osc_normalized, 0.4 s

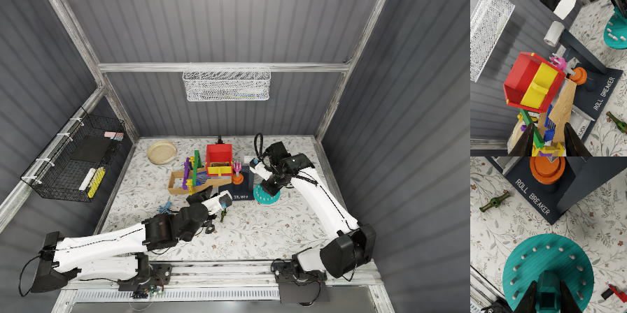R 269 -183 206, 22 22 -95, 73 -68 1, 22. L 220 28 269, 88 -35 -32, -46 -47 -75, 29. Camera -119 -55 894, 63 0 -78, -1 -100 -1

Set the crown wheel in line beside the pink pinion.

[0.067, 0.262, 0.038, -0.046, 0.068, 0.287, 1.00, -0.146, -0.227, -0.221, 0.196, -0.205, -0.020, 0.34]
